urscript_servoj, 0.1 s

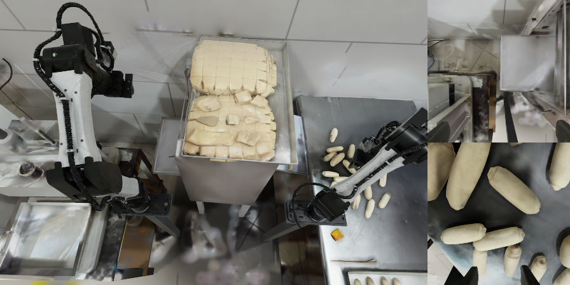R joints -49 128 68 -37 -3 -31, 221 -553 93, -4 13 -99, -32 -94 -11, 37. L joints 14 77 97 -84 5 12, 273 363 487, 45 2 -89, 1 -100 -2, 94. Camera -183 43 1047, 46 2 -89, 5 -100 0
servoj([-0.8585, 2.2372, 1.1925, -0.6535, -0.0497, -0.5430]) # right
rq_move(154) # right
servoj([0.2433, 1.3446, 1.6951, -1.4610, 0.0895, 0.2130]) # left
rq_move(0) # left

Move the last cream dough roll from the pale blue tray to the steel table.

servoj([-0.7838, 2.1384, 1.0850, -0.6220, -0.1178, -0.4649]) # right
rq_move(151) # right
